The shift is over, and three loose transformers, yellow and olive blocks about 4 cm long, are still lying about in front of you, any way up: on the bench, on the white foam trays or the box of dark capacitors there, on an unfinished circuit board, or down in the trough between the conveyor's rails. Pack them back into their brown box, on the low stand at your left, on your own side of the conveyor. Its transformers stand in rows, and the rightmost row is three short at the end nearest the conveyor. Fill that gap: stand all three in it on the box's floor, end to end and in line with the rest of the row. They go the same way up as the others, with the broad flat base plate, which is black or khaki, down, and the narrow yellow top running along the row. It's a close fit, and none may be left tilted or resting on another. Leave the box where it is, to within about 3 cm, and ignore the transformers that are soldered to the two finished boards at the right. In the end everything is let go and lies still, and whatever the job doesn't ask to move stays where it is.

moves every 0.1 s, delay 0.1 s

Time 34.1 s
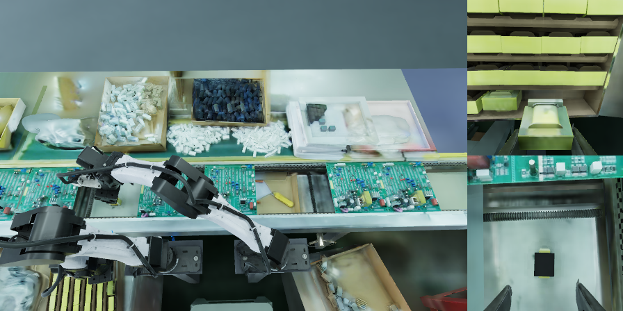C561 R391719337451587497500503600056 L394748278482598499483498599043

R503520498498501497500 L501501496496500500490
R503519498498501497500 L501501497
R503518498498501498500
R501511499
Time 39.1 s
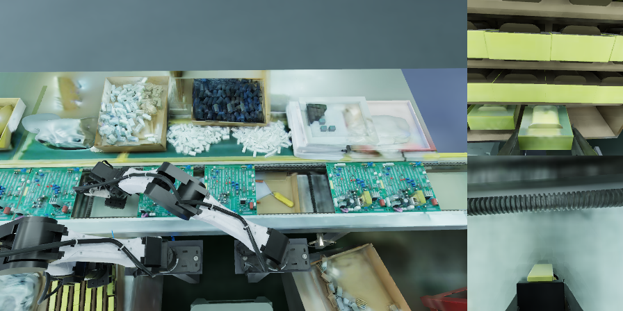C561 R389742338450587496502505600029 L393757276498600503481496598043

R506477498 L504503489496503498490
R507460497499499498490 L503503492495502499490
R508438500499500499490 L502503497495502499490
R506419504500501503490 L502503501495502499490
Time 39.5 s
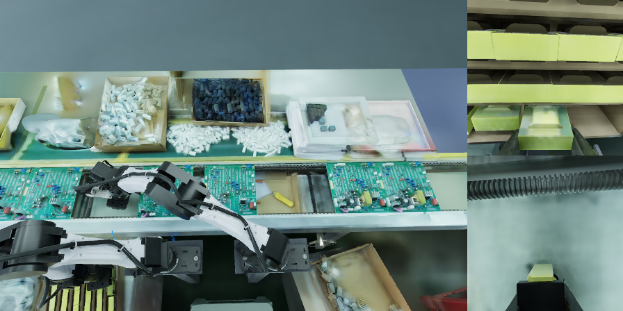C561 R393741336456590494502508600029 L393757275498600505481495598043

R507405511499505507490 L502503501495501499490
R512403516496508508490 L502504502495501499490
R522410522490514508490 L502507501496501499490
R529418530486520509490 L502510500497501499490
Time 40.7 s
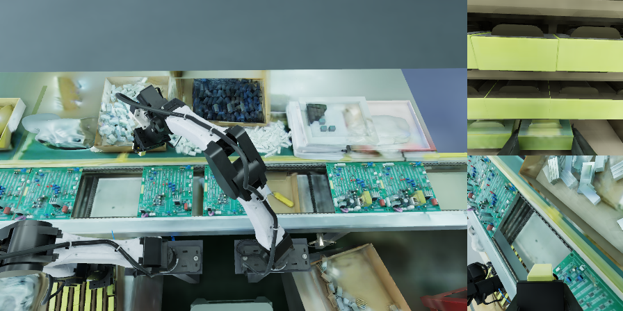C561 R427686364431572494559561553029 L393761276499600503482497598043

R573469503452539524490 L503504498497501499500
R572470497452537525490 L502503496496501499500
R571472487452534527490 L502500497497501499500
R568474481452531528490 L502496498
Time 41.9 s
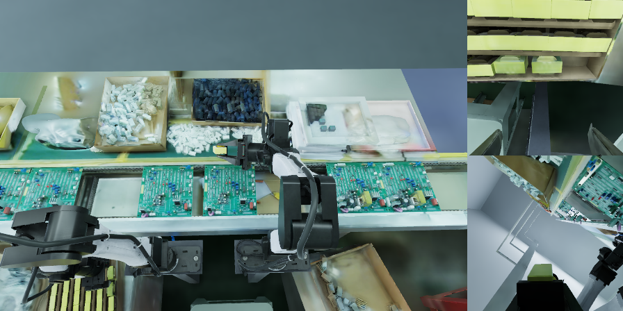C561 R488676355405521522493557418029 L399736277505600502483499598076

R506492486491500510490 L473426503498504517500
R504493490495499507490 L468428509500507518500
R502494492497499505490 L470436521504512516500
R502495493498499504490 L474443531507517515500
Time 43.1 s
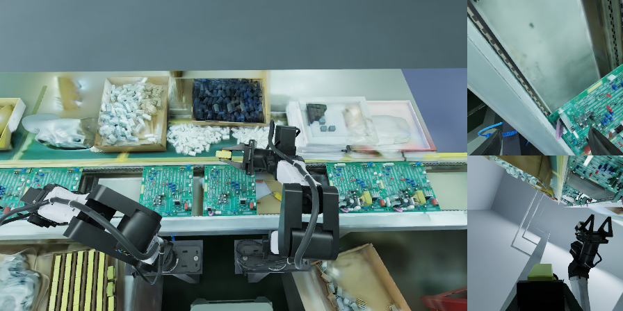C561 R491673351403513520488545412029 L406701316513594533548465581076

L546465568530537497500
L551463563530537495500
L556460556530536493500
L559458551531535491500
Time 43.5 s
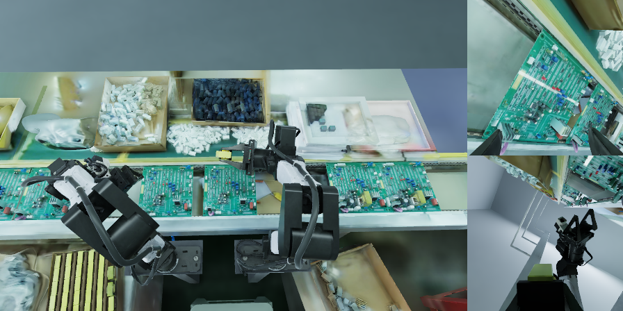C561 R491673351403513520488546412029 L423696335537582543569444545076

L563455543531534489500
L566454537531533487500
L568452529531532485500
L569450523530531483500
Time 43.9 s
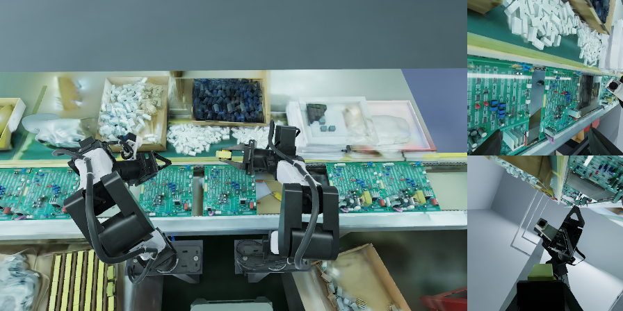C561 R491673351403513520488546412029 L446689346565565540569428504076

L564450516528528483500
L558451511527525482500
L547455508524520484500
L538459506522516485500
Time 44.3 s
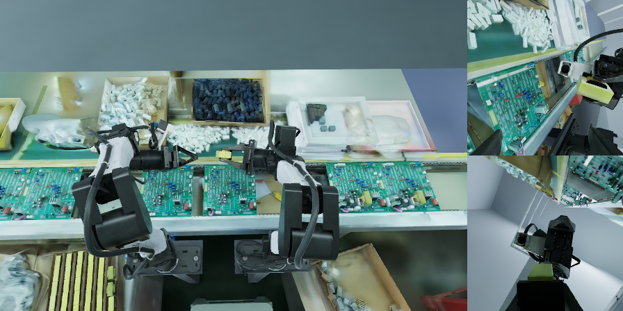C561 R491673351403513520488546412029 L468681349586545526551419472076

L526465506519511489500
L517470507516507491500
L508475508513503494500
L504478509511502496500
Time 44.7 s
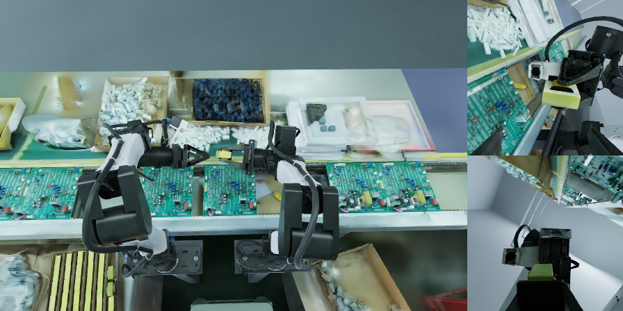C561 R491673351403513520488546412029 L476676349592533519538417459076

L501481509511501498500
L501482509511501499500
L500483509510500499500
L500483509510500499500
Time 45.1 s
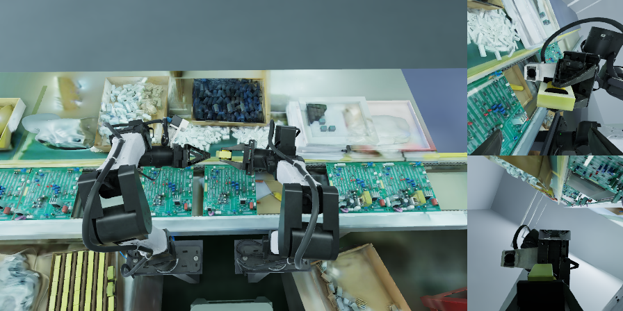C561 R491673351403513521488546412029 L477675349593531519536417458076

L500485507509500499500
L500489504507500500500
L500492502505500500500
L500495501503500500500
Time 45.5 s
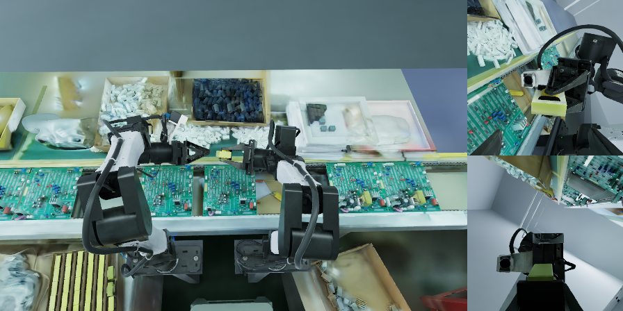C561 R491673351403513521488546412029 L477671351593529521536419453076

hold
hold
hold
L501502499500501500500
L502503499
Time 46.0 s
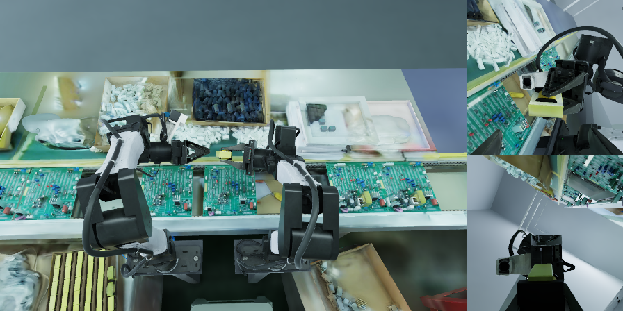C561 R491673351403513521488546412029 L477670351593529521536420451076

L506506499499504499500
L509509498498505498500
L514511499497506498500
L518513499495507499500
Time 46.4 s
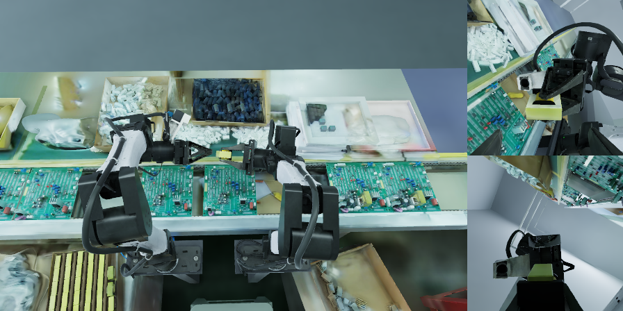C561 R491673351403513521488546412029 L479671351594528518533422447076

L521513499493507500500
L521514499491506500500
L515512500491504500500
L510511499490502500500
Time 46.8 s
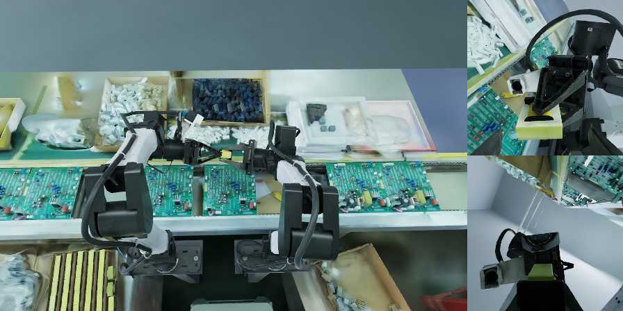C561 R491673351403513521488546412029 L487673351596528509528422444076

L505510500491500501500
L502508501493499501500
L500508500493499501500
L499508500494499501500
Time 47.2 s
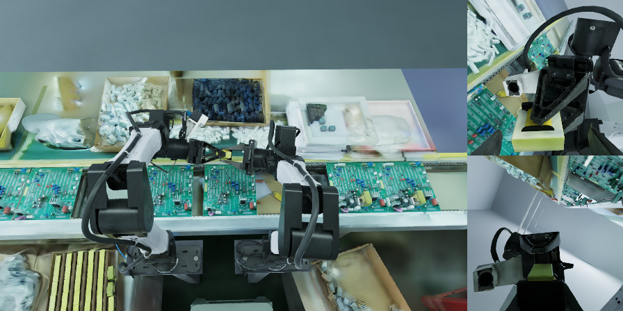C561 R491673351403513521488546412029 L489673351596528507527421445076

L499508500494499501500
L499508499494499501500
L499507499495499501500
L499506499496500501500
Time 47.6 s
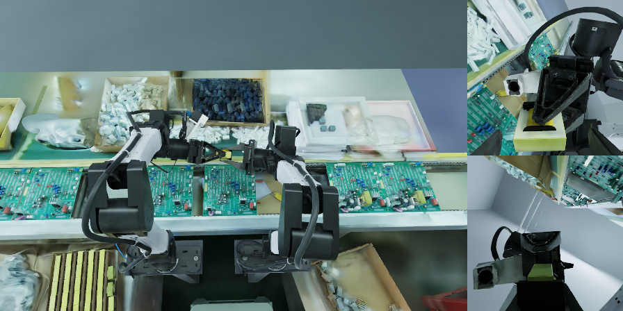C561 R491673351403513521488546412029 L489674351596528507527419448076

L499505499
L499504500
hold
hold
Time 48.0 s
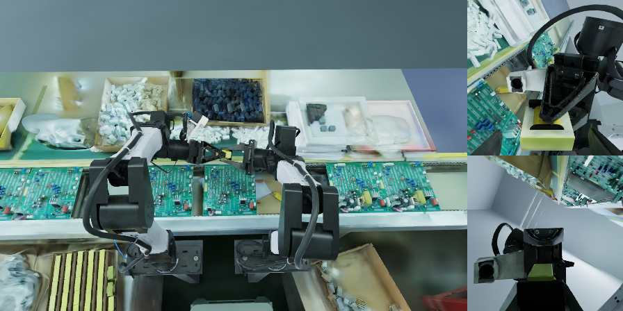C561 R491673351403513521488546412029 L489676351596529506528418450076

hold
hold
hold
hold
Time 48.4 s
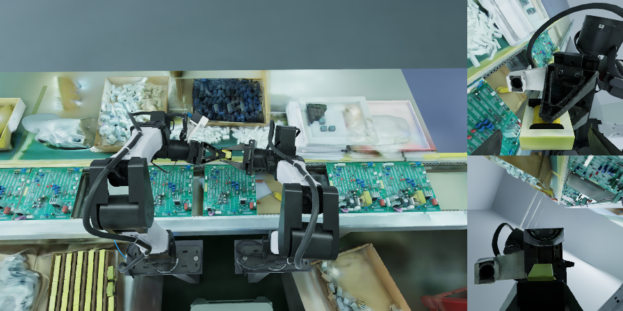C561 R491673351403513521488546412029 L489676351596529506528418450076

hold
L500499500500499500460
L500500500500499500460
L500500499499499500460
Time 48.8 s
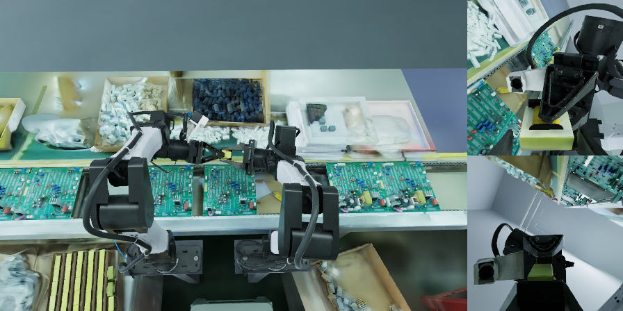C561 R491673351403513521488546412029 L489675351596529506528418449050

L500500499500500500460
L500500499500500500460
L500500499500500500460
hold
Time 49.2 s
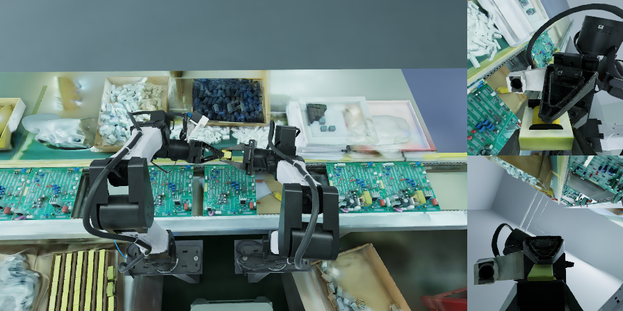C561 R491673351403513521488546412029 L489675351596529506528418450043

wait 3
R500500500500500500515
R500500500500500500515
R500500500500500500513
hold
hold
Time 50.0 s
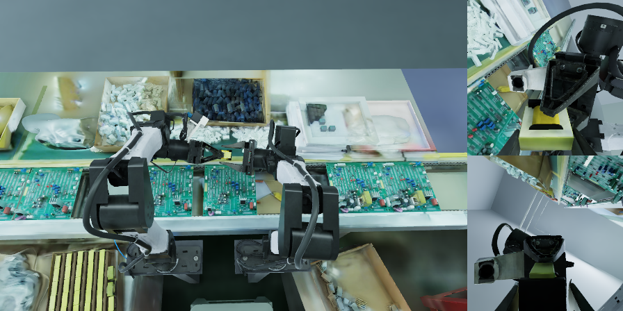C561 R491673351403513521488546412043 L488676351595530506529418450043

hold
L495498500501498499490
L490497502502497498490
L476497504502492499490
L465498506503489501490
R502499504503501498500 L452503507501484506490
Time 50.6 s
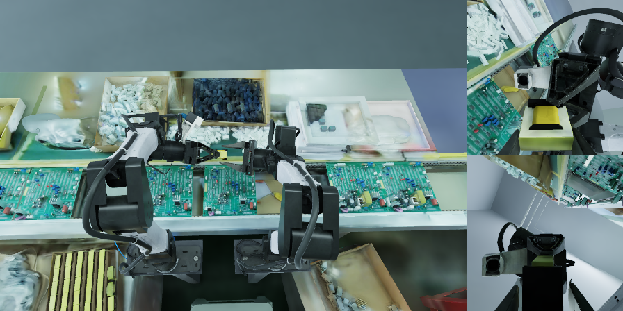C561 R491673351403513521488546412043 L484676351595530511531418453043

R504498508506503496500 L445509507499482510490
R510495519515505488517 L436518504492478516490
R516492530522507481517 L430524501486475520490
R525487541534507471508 L426527494481472521490
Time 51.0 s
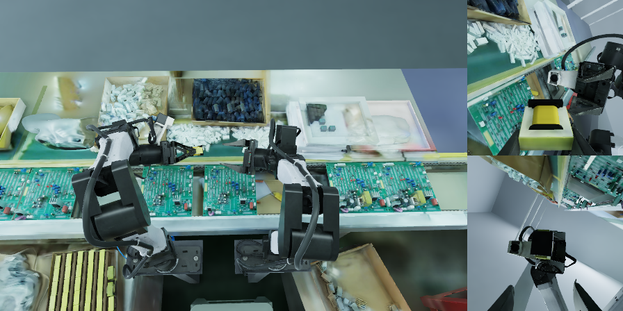C561 R492673353404517523488548413055 L464678354586539532549420465043

R531486545541507463500 L423528487477469520490
R537487542543503457500 L422528478474467519490
R541487537542500453500 L422527471473465517490
R546484530540495449500 L424525462472463516490
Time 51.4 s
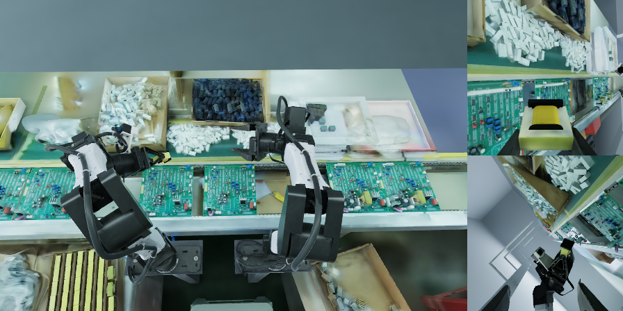C561 R499668363414535536502574433059 L438684349561562549570429502043

R548484524537492447500 L425524455471461514490
R551483516534487445500 L429521445471459512490
R552482509529484444500 L432519438471458511490
R551481503524481446500 L438516430471457511490
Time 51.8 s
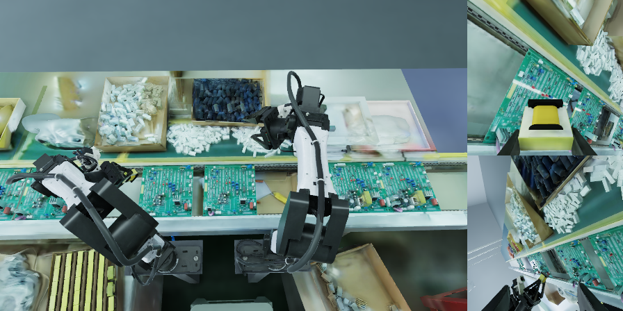C561 R511662368432558545543581460059 L415689334530581550567445549043

R548481498520480449500 L443515425471457510490
R542485496515482457500 L452517419471456508490
R537488495511483463500 L458518415471456507490
R529491496507487472500 L469524418473458505490
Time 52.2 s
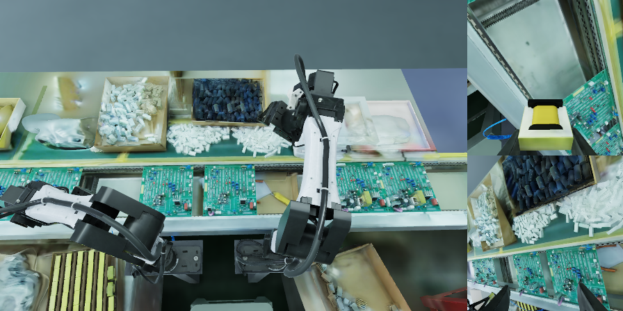C561 R523655365452575546578560484059 L398693311502594535538467586043

R522492497505490478500 L476528422475461505490
R515496500503494485500 L487538435479467503490
R511497501502496490500 L493545445482471502490
R508498502502498493500 L500555461487478499490
